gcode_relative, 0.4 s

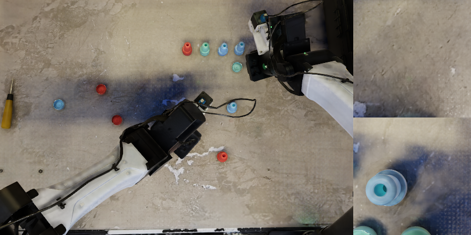R 453 -203 33, 42 12 -90, 28 -96 0, 16. L 287 -19 19, 35 -34 -88, -70 -71 -1, 43. Camera 155 11 752, 21 -1 -98, -2 -100 1

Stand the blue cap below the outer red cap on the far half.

T1 G91 G1 X-1.5 Y0.2 Z28.5 A-0.4 B0.6 C0.1 S7.8
T2 G91 G1 X0.0 Y0.0 Z0.0 A0.0 B0.0 C0.0 S43.9
